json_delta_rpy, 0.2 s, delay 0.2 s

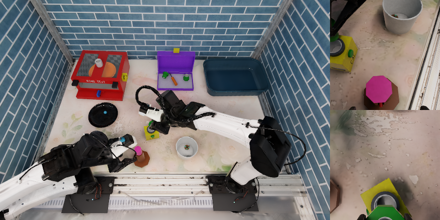R 232 36 128, 18 60 -78, 96 -29 0, 33. L 93 115 156, 29 -69 -66, -92 -40 1, 57. Camera -118 -8 833, 51 -1 -86, -1 -100 1

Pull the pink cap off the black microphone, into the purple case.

{"right": {"position": {"x": 0.5, "y": 0.6, "z": -1.3}, "grip": 0.00}, "left": {"position": {"x": 1.5, "y": -3.4, "z": -2.4}, "grip": 0.63}}
